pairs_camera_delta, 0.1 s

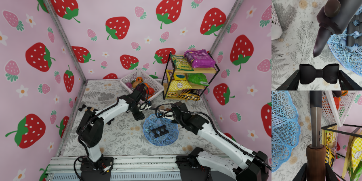R 247 140 801, -6 -12 99, 6 -99 -12, 30. L 35 175 864, 39 49 78, 36 70 -62, 64. Camera 885, 0 -63 -77

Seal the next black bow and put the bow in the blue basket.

R: grip=-18 | L: position x=+27 y=-22 z=-2 rotation rx=+2.0 ry=+0.1 rz=-1.5 grip=-11
